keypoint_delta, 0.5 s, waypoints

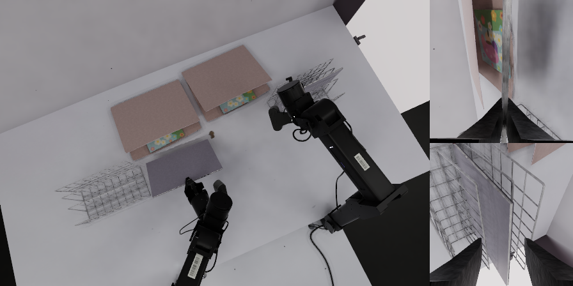R 261 725 317, 18 78 60, -37 -51 77, 38. L -91 787 53, -46 53 71, 18 84 -52, 6. Camera 922, 0 97 22, 100 0 0

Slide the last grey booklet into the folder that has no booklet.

R537502569559491459548514476 L504530513487477510488484499
